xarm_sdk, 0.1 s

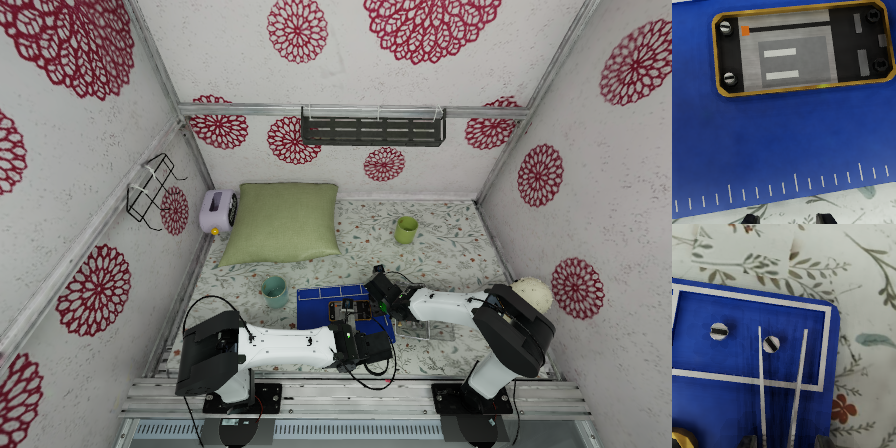R 279 -93 19, 52 4 -85, 22 -97 8, 27. L 134 33 78, 50 -4 -86, -6 -100 1, 28. Camera -132 71 868, 66 -1 -75, 0 -100 2
right.set_servo_cartesian([278.9, -92.6, 18.5, 174.3, -31.1, 15.6])
right.set_gripper_position(247)
left.set_servo_cartesian([133.8, 32.7, 77.7, 179.4, -30.4, -3.4])
left.set_gripper_position(254)

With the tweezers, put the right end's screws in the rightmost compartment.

right.set_servo_cartesian([278.7, -87.2, 28.2, 176.6, -32.4, 14.9])
right.set_gripper_position(256)
left.set_servo_cartesian([133.8, 32.6, 77.6, 179.3, -30.4, -3.3])
left.set_gripper_position(259)
